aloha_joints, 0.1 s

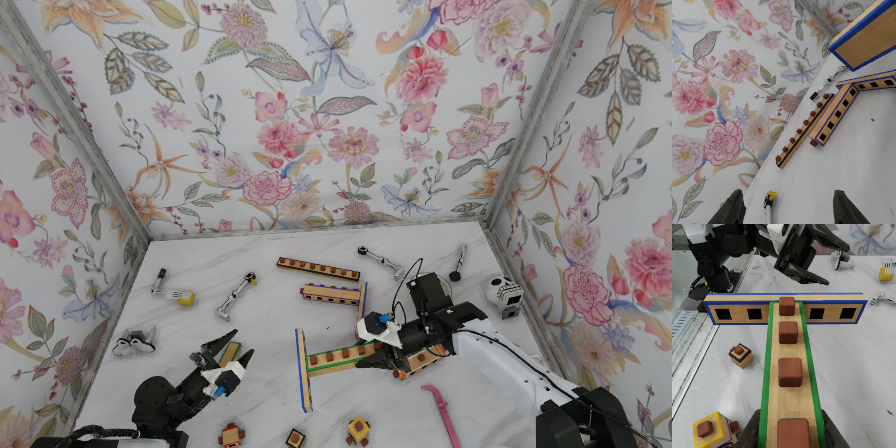R joints 16 83 55 -38 -63 -62, 238 -77 175, -8 91 -41, 100 7 -3, 32. L joints -6 82 5 77 36 47, 292 173 149, 74 -67 0, -45 -50 -74, 56. Camera -60 -28 866, 70 -3 -72, -6 -100 -2
[-0.111, 1.429, 0.083, 1.339, 0.626, 0.827, 0.60, 0.287, 1.446, 0.956, -0.659, -1.106, -1.076, 0.34]

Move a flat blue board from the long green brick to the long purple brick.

[-0.140, 1.403, 0.133, 1.299, 0.755, 0.958, 0.59, 0.249, 1.365, 0.994, -0.840, -1.155, -1.165, 0.00]
